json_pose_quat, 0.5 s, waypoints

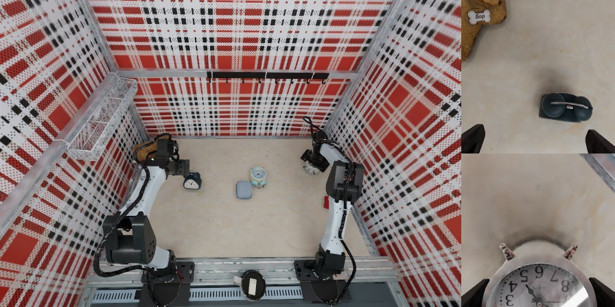R 510 -420 33, 24 -25 -94, -71 -71 1, 92. L 388 302 178, 57 0 -82, 0 -100 0, 91. Camera -123 76 888, 64 -2 -77, -2 -100 2
{"right": {"position": [0.510, -0.420, 0.033], "rotation": [0.070, 0.910, -0.376, 0.159], "gripper": 0.092}, "left": {"position": [0.388, 0.302, 0.178], "rotation": [0.002, -0.955, 0.000, -0.296], "gripper": 0.091}}

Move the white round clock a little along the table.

{"right": {"position": [0.509, -0.419, 0.027], "rotation": [0.068, 0.914, -0.371, 0.152], "gripper": 0.038}, "left": {"gripper": 0.092}}
